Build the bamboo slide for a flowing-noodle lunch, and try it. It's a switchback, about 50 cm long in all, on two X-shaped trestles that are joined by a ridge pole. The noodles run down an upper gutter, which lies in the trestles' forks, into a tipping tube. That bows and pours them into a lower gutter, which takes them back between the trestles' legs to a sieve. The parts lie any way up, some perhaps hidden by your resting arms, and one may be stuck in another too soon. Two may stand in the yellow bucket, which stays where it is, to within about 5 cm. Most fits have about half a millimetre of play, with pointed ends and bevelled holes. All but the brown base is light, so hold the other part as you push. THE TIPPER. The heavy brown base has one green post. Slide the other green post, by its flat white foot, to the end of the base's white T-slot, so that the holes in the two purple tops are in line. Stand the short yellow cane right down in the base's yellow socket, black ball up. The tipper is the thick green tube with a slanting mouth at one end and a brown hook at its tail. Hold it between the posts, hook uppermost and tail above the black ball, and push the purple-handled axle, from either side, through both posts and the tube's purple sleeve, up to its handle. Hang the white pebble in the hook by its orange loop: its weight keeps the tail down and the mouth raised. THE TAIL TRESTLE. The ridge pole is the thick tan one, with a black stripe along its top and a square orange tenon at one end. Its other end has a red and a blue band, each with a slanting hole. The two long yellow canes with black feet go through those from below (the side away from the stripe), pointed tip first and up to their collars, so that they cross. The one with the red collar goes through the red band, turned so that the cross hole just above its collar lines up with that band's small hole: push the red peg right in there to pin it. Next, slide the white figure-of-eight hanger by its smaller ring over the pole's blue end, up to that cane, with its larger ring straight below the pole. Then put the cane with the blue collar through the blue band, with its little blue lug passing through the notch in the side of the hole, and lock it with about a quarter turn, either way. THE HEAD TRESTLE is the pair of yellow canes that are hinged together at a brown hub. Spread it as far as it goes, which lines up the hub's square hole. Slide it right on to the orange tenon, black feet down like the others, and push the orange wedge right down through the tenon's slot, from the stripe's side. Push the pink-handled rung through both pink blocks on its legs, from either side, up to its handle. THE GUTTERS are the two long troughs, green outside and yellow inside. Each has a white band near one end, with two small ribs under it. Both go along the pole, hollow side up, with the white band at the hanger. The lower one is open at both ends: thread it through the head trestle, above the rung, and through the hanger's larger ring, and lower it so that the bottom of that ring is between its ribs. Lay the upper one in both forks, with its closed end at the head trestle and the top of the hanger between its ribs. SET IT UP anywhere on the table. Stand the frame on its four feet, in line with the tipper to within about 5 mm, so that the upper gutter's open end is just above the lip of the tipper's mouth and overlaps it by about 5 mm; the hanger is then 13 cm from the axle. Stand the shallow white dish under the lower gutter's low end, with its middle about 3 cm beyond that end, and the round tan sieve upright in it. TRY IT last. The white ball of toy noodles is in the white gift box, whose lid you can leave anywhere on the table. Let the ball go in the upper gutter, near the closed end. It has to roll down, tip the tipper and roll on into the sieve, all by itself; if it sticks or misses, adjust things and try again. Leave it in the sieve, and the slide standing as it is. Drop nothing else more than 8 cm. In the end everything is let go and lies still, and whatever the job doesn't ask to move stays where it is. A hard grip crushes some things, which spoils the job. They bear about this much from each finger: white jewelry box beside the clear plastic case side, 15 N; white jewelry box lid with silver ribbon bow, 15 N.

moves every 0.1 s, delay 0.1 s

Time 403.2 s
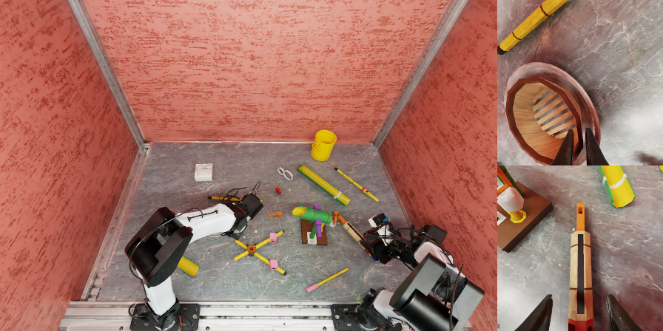C551 R606708339464571561586500551049 L479712352476589539582541459013

L503475494
L499486496
L499490498
L501489500
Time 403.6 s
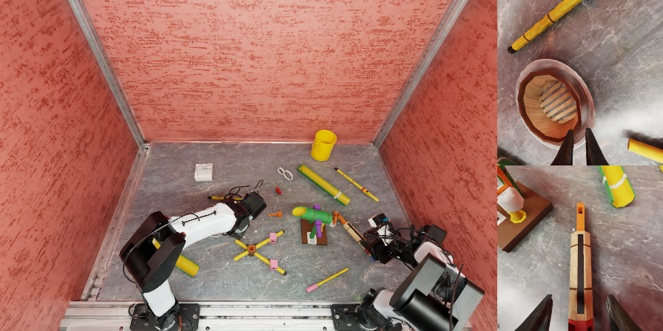C551 R606708339464571561586500551049 L480709351476589539582540459013

L502489501503500498500
L503490502503500498500
L503494502
L502498501
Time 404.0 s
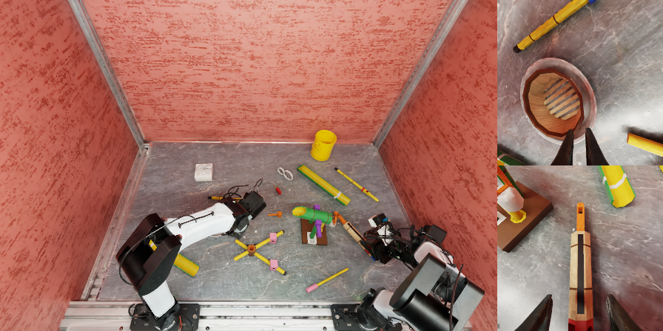C551 R606708339464571561586500551049 L480706351477588540583540460013

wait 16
R495493507502494501500
R489486515504488502500
R487477525505483502500
R487472531506481503500
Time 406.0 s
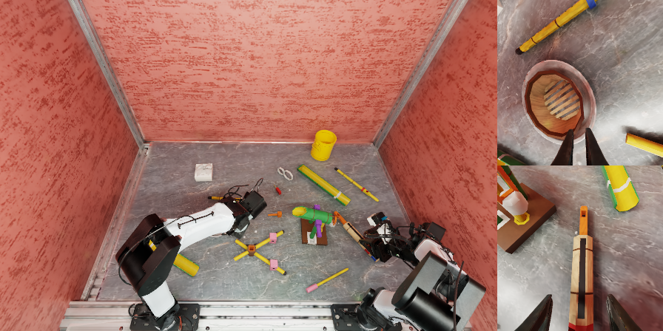C551 R605707341460570559583500556049 L480706351477588541583540461013

R493472535503483502500
R498476536499485501500
R499483527497489501500
R504489527494492499500
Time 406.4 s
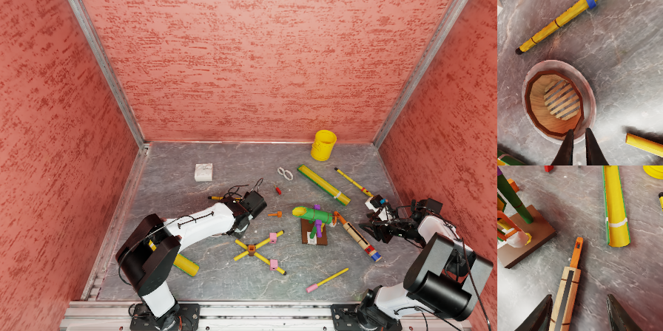C551 R604699354451569554572497569049 L480706351477588541583540461013

R508495526490494497500
R512497530489495495500
R517501532487496493500
R518505531485498491500
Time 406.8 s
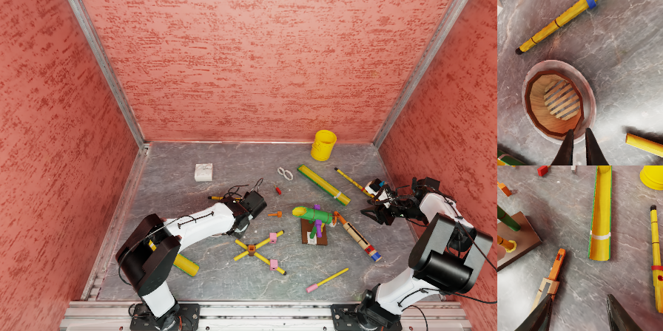C551 R608695367450574546566499575049 L480706351477588541583540461013

R518508528485499491500
R521512525484501490500
R525515523482503489500
R522514516484504491500
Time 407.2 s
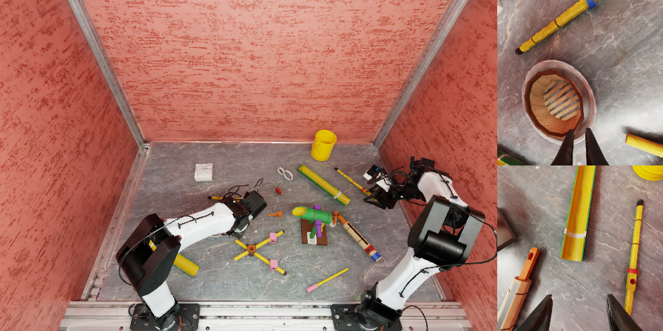C551 R614696377457582537565499576049 L480706351477588541583540461013

R525516510484507491492
R528517503484509491492
R523514501488508492495
R523514500489508492500
